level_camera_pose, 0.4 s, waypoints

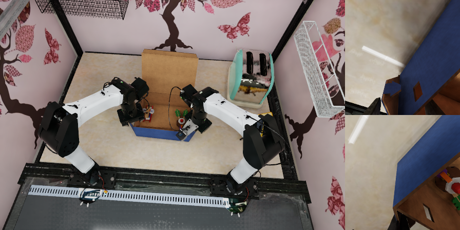R 119 818 398, 0 100 0, -68 0 74, 2. L -161 817 429, 1 100 1, 93 -1 36, 52. Camera 915, 2 87 50, 100 -2 0
R530705350500600500432500574002 L460704357501600501593499536052

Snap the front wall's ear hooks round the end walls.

R530705350500600500432500574000 L460704357500600500596500529035
